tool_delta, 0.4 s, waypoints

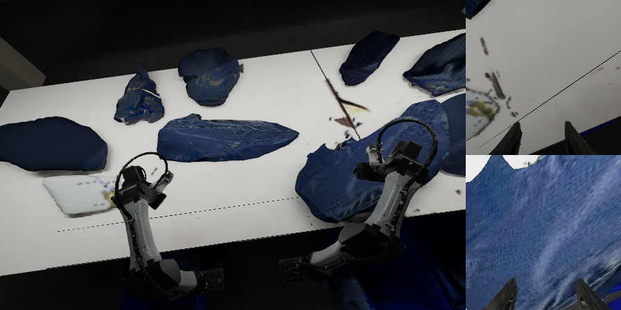R 500 740 270, 10 94 31, 98 -5 -17, 59. L -368 766 194, -12 97 22, 79 22 -57, 46. Camera 967, -5 89 45, 100 6 0

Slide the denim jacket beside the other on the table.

R510521514505501497501 L500500500500500500501
